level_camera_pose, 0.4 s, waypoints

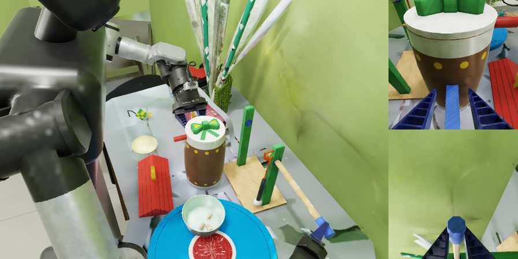R 298 638 376, 71 0 70, -1 100 0, 22. L 7 700 784, 28 38 -88, -95 0 -31, 48. Camera 851, 0 67 75, 100 0 0
R574660344571500570499600500022 L502675446528538412405500469048

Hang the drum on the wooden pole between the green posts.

R575660344572500570500600500000 L502679446529537412405500469048
